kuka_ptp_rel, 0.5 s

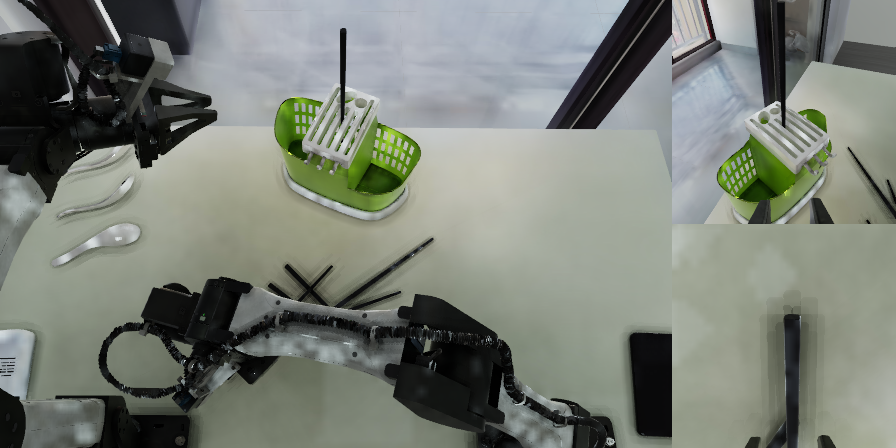R joints 75 132 111 -67 3 -62, 128 125 45, 6 1 -100, 68 73 5, 28. L joints 0 84 73 -25 64 32, 366 160 317, 36 -89 -26, -93 -38 0, 20. Camera -21 2 840, 41 -1 -91, 0 -100 1

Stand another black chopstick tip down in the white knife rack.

R: PTP_REL {A1 0.18, A2 2.98, A3 1.44, A4 -0.42, A5 0.13, A6 0.18}
R: GRIP(28.0)
L: GRIP(21.0)
